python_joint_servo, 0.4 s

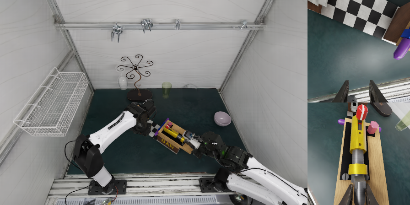R joints 49 39 38 -41 8 -15, 178 -143 179, 59 45 -67, 76 -59 27, 19. L joints -39 92 83 -74 -4 -23, 246 117 164, 13 -3 -99, -28 -96 -1, 31. Camera -135 66 887, 64 -2 -76, -2 -100 1
right.servo_j([0.852, 0.683, 0.661, -0.720, 0.134, -0.263])
right.gripper.move(0.019)
left.servo_j([-0.679, 1.604, 1.453, -1.291, -0.066, -0.396])
left.gripper.move(0.031)

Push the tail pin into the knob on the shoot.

right.gripper.move(0.014)
left.servo_j([-0.537, 1.486, 1.312, -1.257, -0.067, -0.432])
